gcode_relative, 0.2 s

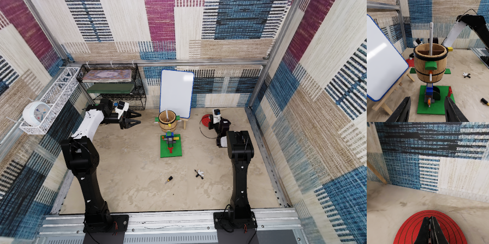R 608 -262 64, 95 27 -13, 27 -96 1, 0. L 446 167 249, 8 -99 -15, -100 -8 -1, 45. Camera -107 -65 902, 62 -1 -78, -2 -100 -1

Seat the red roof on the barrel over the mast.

T1 G91 G1 X-0.2 Y0.0 Z6.6 A0.0 B0.5 C0.0 S0.0
T2 G91 G1 X0.0 Y0.0 Z0.0 A0.0 B0.0 C0.0 S45.8
